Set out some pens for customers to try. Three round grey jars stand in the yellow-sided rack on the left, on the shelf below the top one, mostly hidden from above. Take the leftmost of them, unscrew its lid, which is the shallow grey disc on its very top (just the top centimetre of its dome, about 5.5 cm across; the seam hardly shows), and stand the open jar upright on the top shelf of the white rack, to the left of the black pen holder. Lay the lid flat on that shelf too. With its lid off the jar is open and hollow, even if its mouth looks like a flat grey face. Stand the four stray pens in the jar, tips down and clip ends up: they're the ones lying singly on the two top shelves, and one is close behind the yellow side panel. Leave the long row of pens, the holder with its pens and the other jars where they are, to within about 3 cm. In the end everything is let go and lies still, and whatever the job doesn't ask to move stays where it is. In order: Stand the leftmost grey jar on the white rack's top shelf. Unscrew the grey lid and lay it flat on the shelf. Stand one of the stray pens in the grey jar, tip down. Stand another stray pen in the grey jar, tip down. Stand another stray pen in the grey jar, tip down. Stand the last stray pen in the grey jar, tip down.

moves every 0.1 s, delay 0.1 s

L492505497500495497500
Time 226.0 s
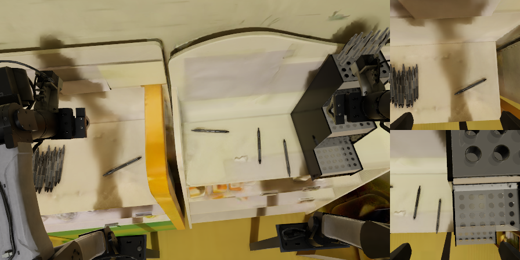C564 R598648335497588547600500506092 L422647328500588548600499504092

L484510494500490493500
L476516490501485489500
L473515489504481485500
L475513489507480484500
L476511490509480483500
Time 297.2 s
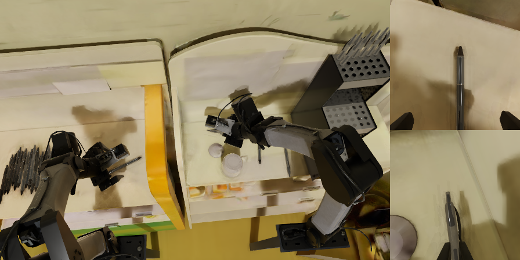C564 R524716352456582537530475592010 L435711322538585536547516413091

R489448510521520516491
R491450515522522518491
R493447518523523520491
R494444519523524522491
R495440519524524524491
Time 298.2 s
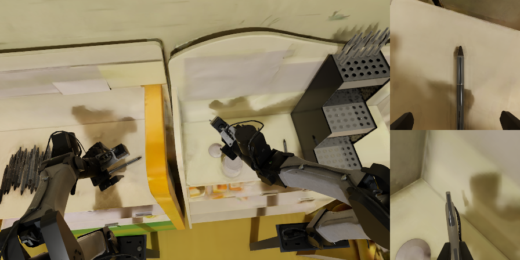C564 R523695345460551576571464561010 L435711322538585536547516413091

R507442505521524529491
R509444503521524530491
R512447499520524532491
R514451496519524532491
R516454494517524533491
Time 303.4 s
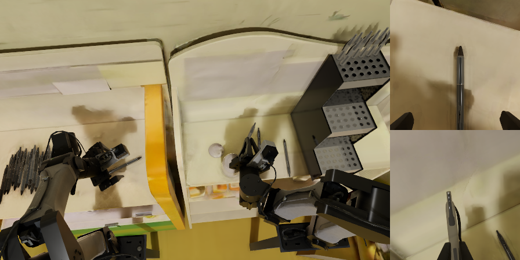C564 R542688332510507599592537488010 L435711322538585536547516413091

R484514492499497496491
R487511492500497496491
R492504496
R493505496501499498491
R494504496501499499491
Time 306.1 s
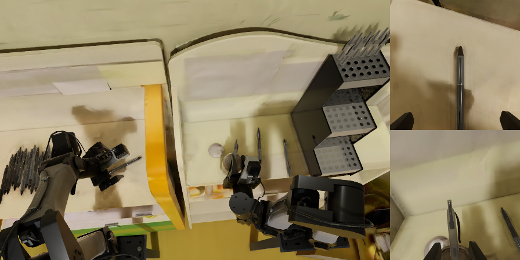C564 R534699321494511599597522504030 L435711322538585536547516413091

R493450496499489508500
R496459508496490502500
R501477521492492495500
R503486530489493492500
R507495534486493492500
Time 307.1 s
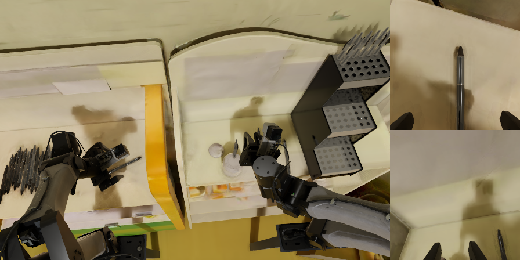C564 R545683337488533594597526504030 L435711322538585536547516413091

R513502517480494503500
R513505514478493504500
R515510512475493504500
R515514508473493504500
R509523502472492503500
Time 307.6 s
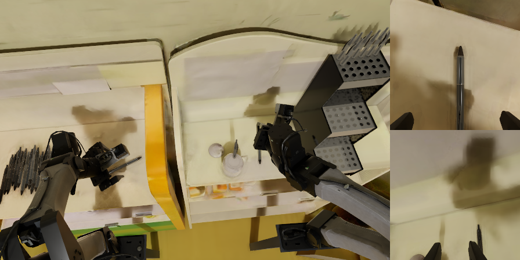C564 R555686345489554583596526496030 L435711322538585536547516413091

R507530497471491502500
R504535494473491501500
R502534493477492501500
R499527495482494502500
R496519497487495502500
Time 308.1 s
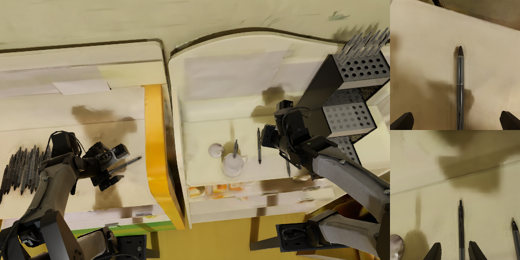C564 R561702343487581558597522490030 L435711322538585536547516413091

R494511502491496502500
R493507504494496502500
R494504505495497502500
R495502505496498502500
R495500506497498502500
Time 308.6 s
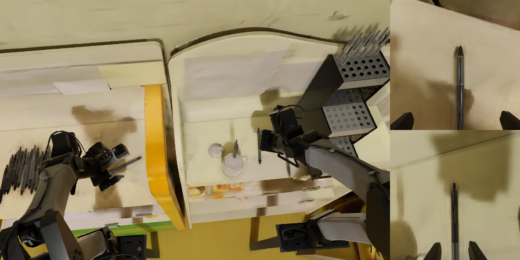C564 R561711341487588545598519490030 L435711322538585536547516413091

R495499506498498502500
R496500506498498502500
R496500506498498502500
R496498507498498502500
R496495507
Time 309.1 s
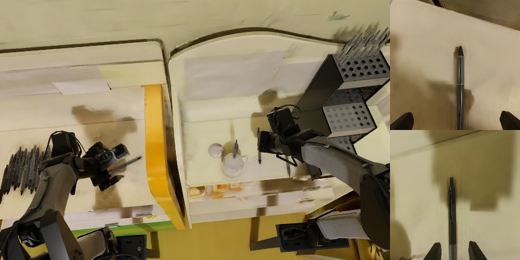C564 R561715340488591540598517490030 L435711322538585536547516413091

R496492508500499503500
R496492507501499503500
R496492507501499503500
R496492507
R496492507
R496492507
R497493506
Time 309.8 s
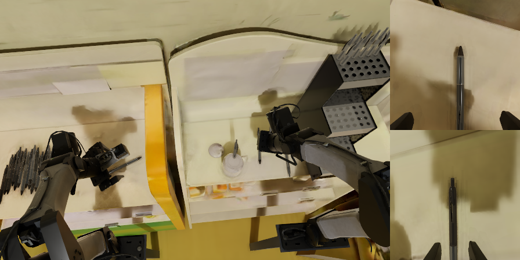C564 R560715341487591541598518490030 L435711322538585536547516413091

R498496503
hold
hold
hold
R500503500498500500500
R499506501497500499500
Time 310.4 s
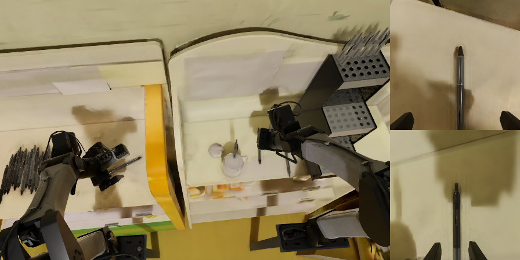C564 R560713342486590541598519491030 L435711322538585536547516413091

R499507501497500499500
R499508500
R499508500497500499500
R499507500
R499508501497500499500
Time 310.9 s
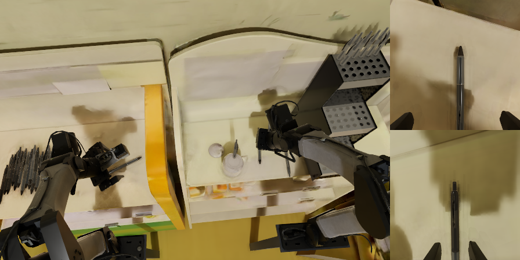C564 R560716342487592537598518490030 L435711322538585536547516413091

R499508501
R499507501498500499500
R499508500498500499500
R499507501498500499500
R498506502
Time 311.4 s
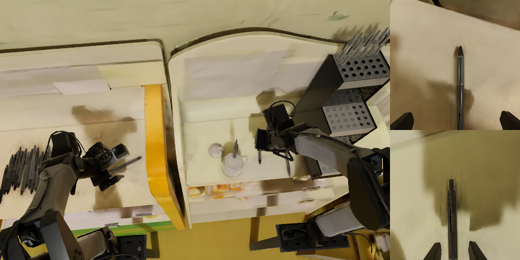C564 R560720342488593534598516489030 L435711322538585536547516413091

R498507502498500499500
R498508501
R498507501498500499500
R499508501
R499508501498500499500
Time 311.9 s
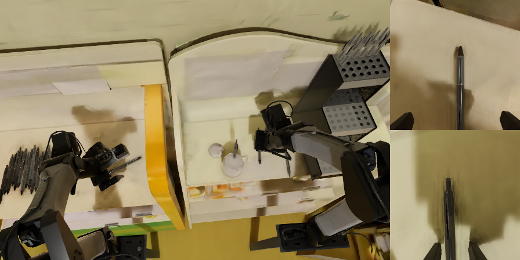C564 R560723342490595530598514489030 L435711322538585536547516413091

R499508501
R499511499497500499500
R500500500500500500500
R500500500
hold
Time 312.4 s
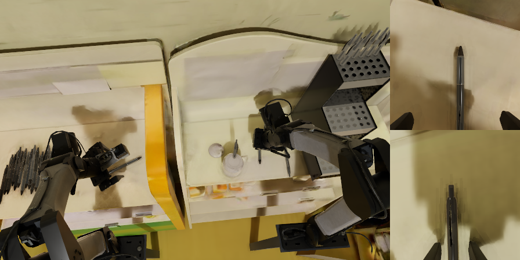C564 R559723344490595530598514489030 L435711322538585536547516413091

hold
R500501499500500500470
R500501499500500500470
R500501499500500500489
R500502499500500500492
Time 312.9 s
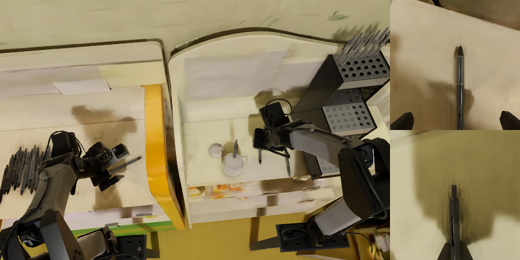C564 R559723344490595530598514489010 L435711322538585536547516413091

R500491500503500501492
R500480500507500502492
R502469500513501503492
R505461499519502503492
R509464498523504500492
R512469501526507498492
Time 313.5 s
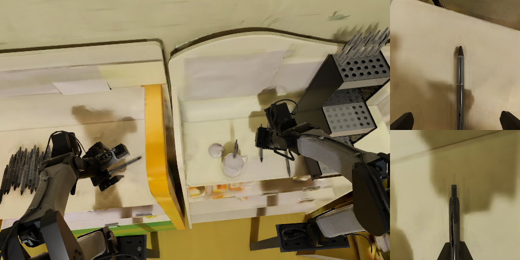C564 R560715343487590540598519490010 L435711322538585536547516413091

R512472503528509497492
R510471505530510498492
R508467506532510499492
R506464507534511499492
R503462504534511500492
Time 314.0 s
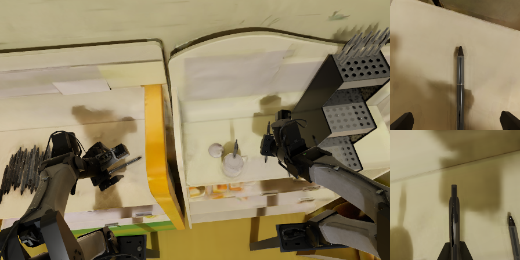C564 R563706341493574567598517492010 L435711322538585536547516413091

R501461502535511501492
R501460499536512502492
R501459496536512504492
R501457491536513505492
R502454488536514507492
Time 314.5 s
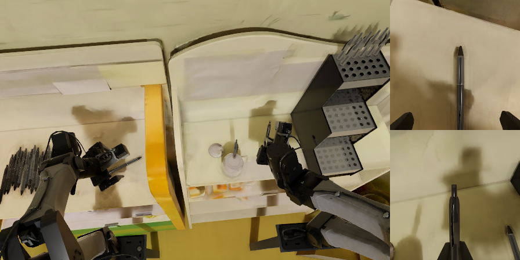C564 R560700337496550587599515495010 L435711322538585536547516413091

R504454485535515509492
R507456482533516511492
R504459479528514514492
R501464477524511516492
R505470483518510514492
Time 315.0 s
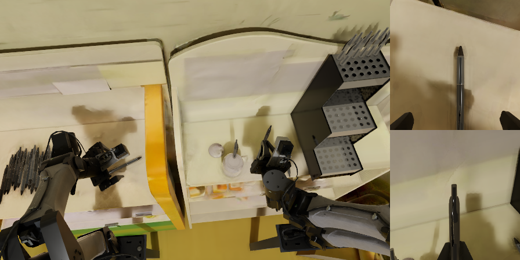C564 R553688329499515599597524498010 L435711322538585536547516413091

R503479490512508512492
R499485495507506511492
R493490496505503509492
R491491497504502508492
R490489499504502509492
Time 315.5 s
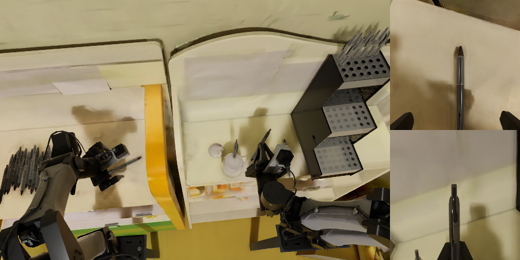C564 R551685327501508600596529497010 L435711322538585536547516413091

R492489499504502509492
R493489499503502508492
R494491498503502508492
R494491498503501508492
R494494498502501507492
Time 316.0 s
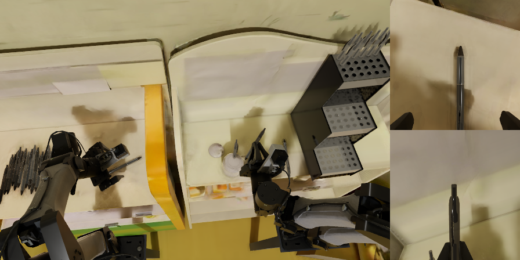C564 R546684327500506600595532499010 L435711322538585536547516413091

R497493498502502507492
R499492498502502507492
R501494498502502506492
R502495498502502506492
R502495498502502506492
